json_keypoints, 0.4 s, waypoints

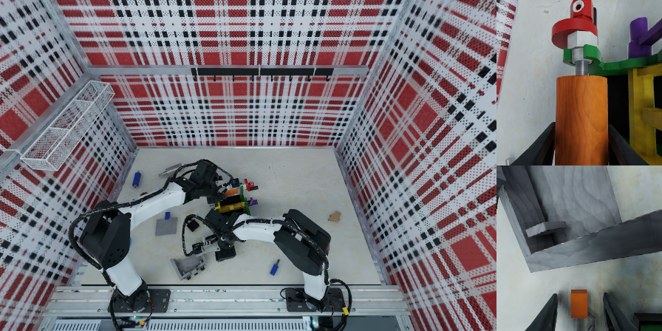R 155 41 17, -9 33 -94, 96 28 0, 45. L 380 28 121, 47 -42 -77, -88 -22 -42, 48. Camera -124 -71 879, 65 0 -76, 0 -100 0
{"right": {"points": [166.5, 1.4, 130.1, 124.1, 32.3, 17.4, 186.3, 50.3, 17.5]}, "left": {"points": [323.1, 79.4, 213.8, 350.2, 20.9, 107.1, 409.9, 35.9, 135.6]}}

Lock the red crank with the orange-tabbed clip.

{"right": {"points": [164.2, -1.3, 125.9, 122.0, 27.8, 12.6, 185.2, 44.8, 12.4]}, "left": {"points": [323.1, 79.4, 213.9, 370.1, 25.9, 116.6, 390.0, 30.9, 126.1]}}
